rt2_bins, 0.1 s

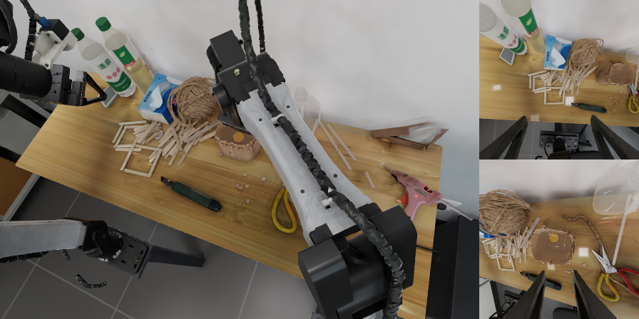R 360 37 160, 27 27 -93, 3 -96 -27, 40. L 277 350 277, 41 -1 -91, 9 -99 5, 88. Camera 91 -140 651, 33 29 -90, 35 -92 -17

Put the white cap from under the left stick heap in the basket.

0 120 105 131 120 124 141 150 132 127 116 122 134 151 53
